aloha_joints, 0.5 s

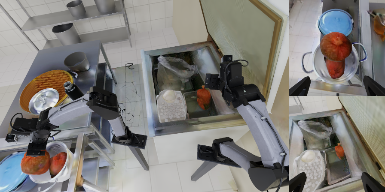R joints 22 52 66 -49 18 11, 273 -191 656, 82 2 -57, 3 -100 1, 92. L joints 115 85 73 -34 0 0, -176 629 569, -29 63 -72, 91 42 0, 91. Camera -261 -17 1222, 55 23 -80, 22 -97 -13
[2.002, 1.475, 1.279, -0.597, 0.009, -0.007, 0.99, 0.390, 0.908, 1.143, -0.853, 0.313, 0.199, 1.00]

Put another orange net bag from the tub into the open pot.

[1.999, 1.455, 1.278, -0.627, 0.003, -0.011, 1.00, 0.390, 0.908, 1.143, -0.853, 0.313, 0.199, 1.00]
